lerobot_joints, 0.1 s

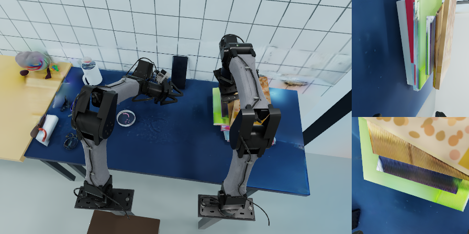R joints 6 110 113 -80 9 81, 406 -210 202, 21 -13 -97, -95 -25 -18, 92. L joints -15 115 79 -17 57 -38, 415 -19 133, 11 -89 -45, -1 -46 89, 47. Camera -145 -27 862, 53 1 -85, 6 -100 3
{"right_j1.pos": 6.1, "right_j2.pos": 110.3, "right_j3.pos": 112.6, "right_j4.pos": -79.8, "right_j5.pos": 9.4, "right_j6.pos": 81.1, "right_grip.pos": 100, "left_j1.pos": -14.6, "left_j2.pos": 114.6, "left_j3.pos": 78.9, "left_j4.pos": -17.0, "left_j5.pos": 56.5, "left_j6.pos": -38.0, "left_grip.pos": 51}

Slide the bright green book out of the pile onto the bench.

{"right_j1.pos": 6.8, "right_j2.pos": 114.2, "right_j3.pos": 117.3, "right_j4.pos": -84.2, "right_j5.pos": 9.4, "right_j6.pos": 89.2, "right_grip.pos": 100, "left_j1.pos": -16.5, "left_j2.pos": 120.1, "left_j3.pos": 78.8, "left_j4.pos": -2.9, "left_j5.pos": 62.8, "left_j6.pos": -47.2, "left_grip.pos": 50}
